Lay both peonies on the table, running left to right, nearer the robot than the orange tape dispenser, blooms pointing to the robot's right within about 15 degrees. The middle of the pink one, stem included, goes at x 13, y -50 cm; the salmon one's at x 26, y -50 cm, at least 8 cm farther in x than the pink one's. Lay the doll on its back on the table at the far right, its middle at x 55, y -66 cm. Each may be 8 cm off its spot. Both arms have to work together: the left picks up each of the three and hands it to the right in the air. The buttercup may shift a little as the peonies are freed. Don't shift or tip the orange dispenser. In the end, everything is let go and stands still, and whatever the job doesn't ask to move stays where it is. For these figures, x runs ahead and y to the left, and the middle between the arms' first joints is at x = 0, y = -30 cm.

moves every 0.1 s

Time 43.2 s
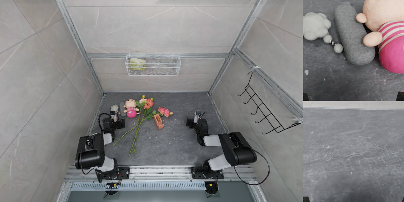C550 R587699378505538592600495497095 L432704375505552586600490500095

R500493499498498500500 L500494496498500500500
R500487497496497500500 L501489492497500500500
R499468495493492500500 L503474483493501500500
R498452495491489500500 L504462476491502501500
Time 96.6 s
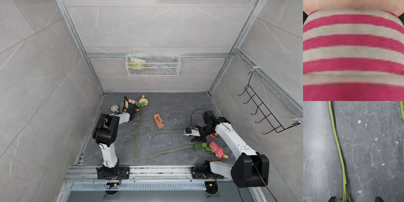C550 R567690329450586498498501600040 L455717391488584554598503517084

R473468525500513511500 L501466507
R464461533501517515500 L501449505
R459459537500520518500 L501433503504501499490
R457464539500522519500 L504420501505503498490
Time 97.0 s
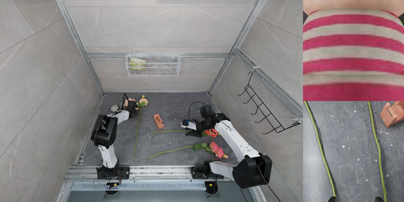C550 R557678338441580508512499599040 L455708391488585552598504517084

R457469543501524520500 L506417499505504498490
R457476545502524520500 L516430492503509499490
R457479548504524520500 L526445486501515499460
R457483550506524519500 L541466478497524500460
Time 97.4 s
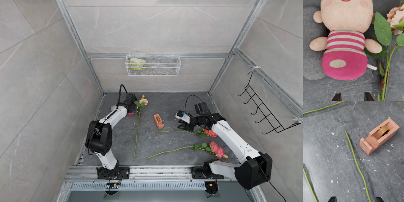C550 R544671347432570522532500595040 L459689391492582557599502512014

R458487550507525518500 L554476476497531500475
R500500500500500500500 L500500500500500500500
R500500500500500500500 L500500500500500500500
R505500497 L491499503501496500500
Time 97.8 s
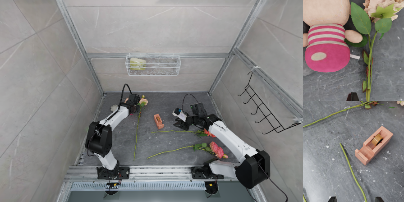C550 R540671350431567527539503592040 L465688388497583556600502501000

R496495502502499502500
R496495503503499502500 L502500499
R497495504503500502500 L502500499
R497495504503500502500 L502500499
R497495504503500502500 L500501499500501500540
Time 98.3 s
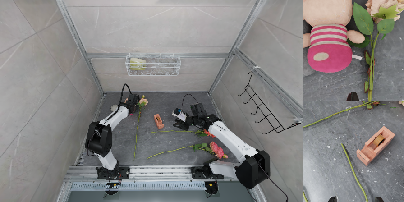C550 R539671350431567526538503592040 L464688388497583556600503502007

R498495504503500502500 L497503500500500500540
R498495504503500502500 L491506501500499500540
R498495504503500502500 L486507502501499499540
R498495504503500502500 L482509503501498499540
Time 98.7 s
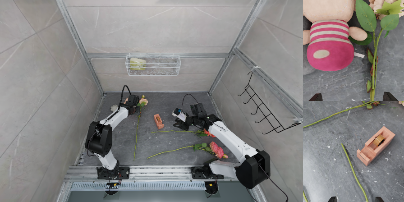C550 R539671350431567526538503592040 L462691388495584555600503504074

R498496504503500502500 L479508505501498499529
R498496504 L483504506502499498513
R498498503 L486503506502500498505
R499499502 L490503504
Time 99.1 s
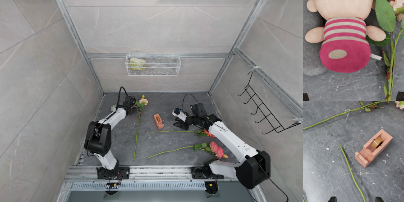C550 R539670350430566528539502592040 L456694388493583555600503508095

L492502504502501498500
L496500503
L498499503
L499497503
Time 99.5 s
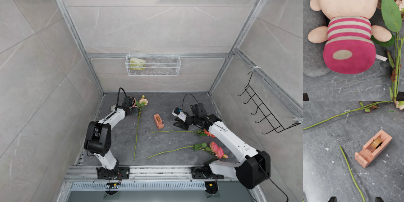C550 R539670351430566528539502592040 L455695389493583555600503508095

L499497503
L499497502
L499497502
L499498501
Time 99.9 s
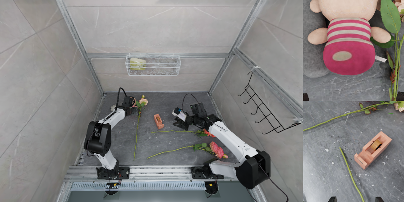C550 R539670351430565528538501592040 L455695389493583556600502508095

L499497501
L499498501
L499498501
L499497501
L499497501
L499497501
L499497501
L499497501
L499497501
L500497501
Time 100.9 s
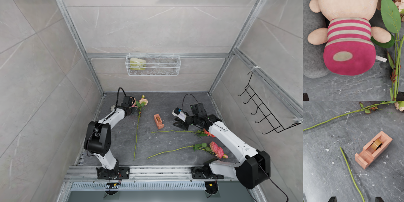C550 R539670351430565528538502592040 L454695389495583556600502507095

L501497501
L500497501
L500497501
L500497501
L500497501
L500497501
L500497501
L500497501
L500497501
L500497501
L500500503500500503500
L500503505500500505500
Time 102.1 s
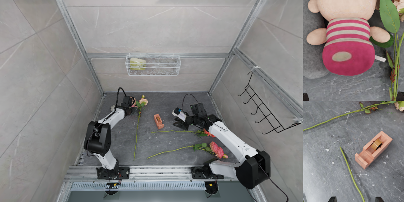C550 R539670351430565528538502592040 L454695389495583556600502506095

L501509509500500510500
L502514513500499515500
L503519517499500517500
L502519518500500517500
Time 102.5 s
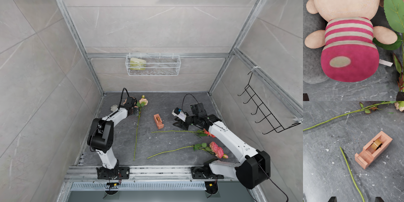C550 R539670351430565528538502592040 L455699391488583554599511506095

L497517519501499513500
L494516519502499509500
L494517519502499506500
L496518520501499504500
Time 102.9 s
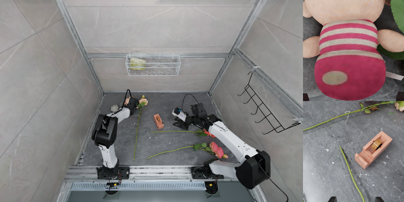C550 R539670351430565528538502592040 L454706395481582554598520505095

L495519521501499503500
L493519521501499503500
L492517518
L494515516
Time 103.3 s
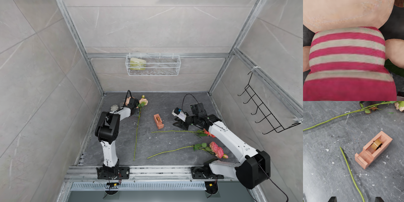C550 R539670351430565528538502592040 L453712399480582554598521506095

L496512514
L497509512
L498506509
L498505507
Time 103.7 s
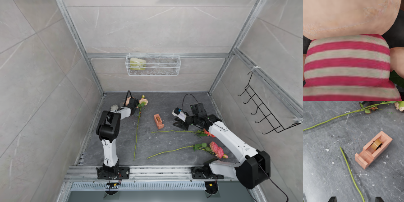C550 R539670351430565528538502592040 L452713401479581555598521506095

L498505505
L498505505
L498506504
L498506504
L498506504
L498506504
L498506504
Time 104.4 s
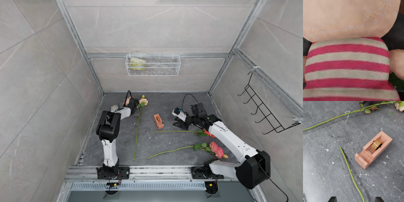C550 R539670351430565528538502592040 L452713402479581555598521506095

L498506504
L498505502
L498503501
L498502499
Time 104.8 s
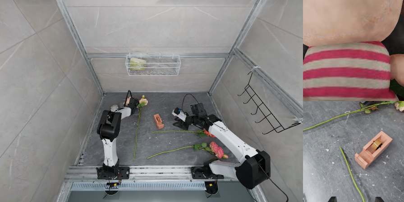C550 R539670351430565528538502592040 L452714403479581555598521506095

L498502499
L498502499
L498502499
L498502499
L498502499
L499502499
L499502499
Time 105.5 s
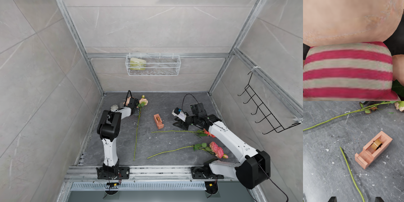C550 R539670351430565528538502592040 L452714403478580555597522506095

hold
hold
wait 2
L500501499500500500460
L500501499500500500460
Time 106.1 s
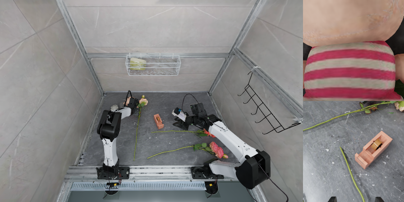C550 R539670351430565528538502592040 L452714403478580555597522506086

L501501499500500499460
L501501499500500499460
L500501499500500499460
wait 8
L501501499
L501501499
L501501499
L501501499
L501501498
L501501499
hold
L501499499
L501498499
L501492498
L501486498
L501475497
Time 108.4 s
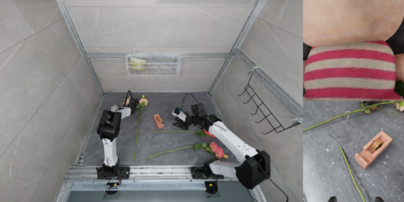C550 R539670351430565528538502592041 L452714403478580555597522506086

L501463496
R499499501 L501449494
R498499502 L501436496
R494497506501503502500 L503426499504501499490
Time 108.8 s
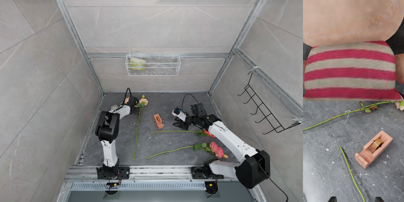C550 R539671351430566528538502592041 L451707401478583551597523505086

R491494510502505504500 L505424499505501499490
R486490515504508506500 L513433492504505499490
R483489520506509507500 L522444486503509500490
R481487523507511508500 L537456478503516500490
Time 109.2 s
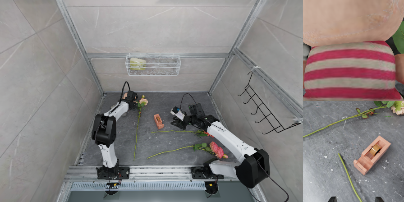C550 R536670352429563531542503591041 L452693400479582553597522504086

R481486526507512509500 L550462476504522500490
R481484527508513509500 L559466474505526499490
R481482528508513510500 L560471472505528499490
R482482527508513509500 L559474472505528498490
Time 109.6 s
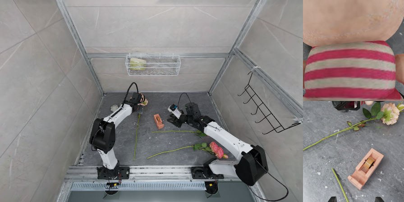C550 R529668358429557541551502586041 L469688391493582557595522479086

R483481527509513509500 L559474473506528498490
R485482524509512509500 L560472475507528497490
R486482522508511508500 L561470476508529496490
R490484519507509507500 L556470479507526496490
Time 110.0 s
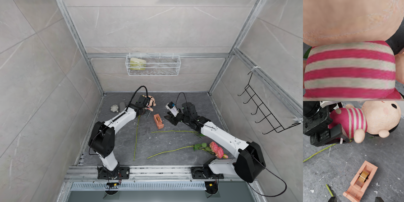C550 R525667363430551550558501581041 L486686383509582556586521454086

R492484516506507506500 L551471480507524495490
R494485513506506505500 L540472485507519495490
R495485510506504505500 L532472489507515495490
R496486508505503504500 L523472494507510495490
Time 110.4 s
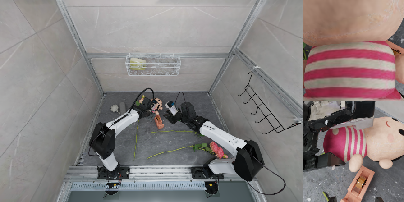C550 R524666365431549553561501579041 L495686378519582554578521441086

R497488507504502503500 L518472496507508495490
R497490505504502503500 L515472498507506495490
R497489505504502503500 L513472499507505495490
R497489505504502503500 L512472500507504495490
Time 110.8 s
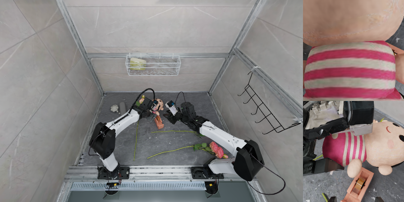C550 R524665366431548554562501579041 L497686377521582553576521438086

R497490505504502503500 L512472500508504495490
R497490505504501503500 L512472500507503495490
R497490504504501503500 L512472500507503495490
R497490504503501503500 L512472499507503495490
